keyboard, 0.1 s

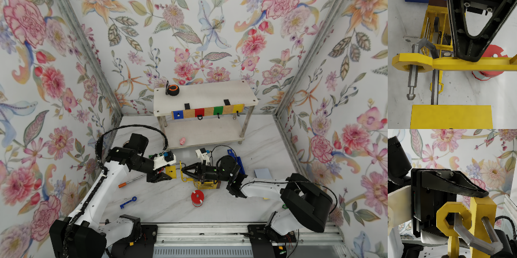R -48 651 312, -100 -1 10, -1 100 -2, 7. L -117 671 312, 70 71 7, 15 -5 -99, 54. Camera 878, -1 77 64, 100 1 0

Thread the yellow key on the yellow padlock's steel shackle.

R> d1 s4 j1 x7 L> x41
